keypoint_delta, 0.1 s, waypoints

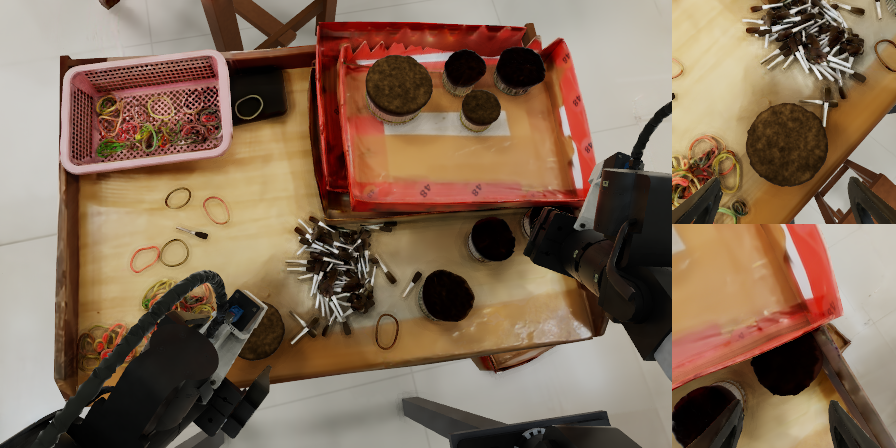R 325 577 158, 17 87 46, 94 0 -35, 63. L -89 580 16, 34 84 43, 79 0 -61, 92. Camera 655, 6 96 28, 100 -6 0

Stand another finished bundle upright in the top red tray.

R501530519519500500503500487 L516530512504498502496498505
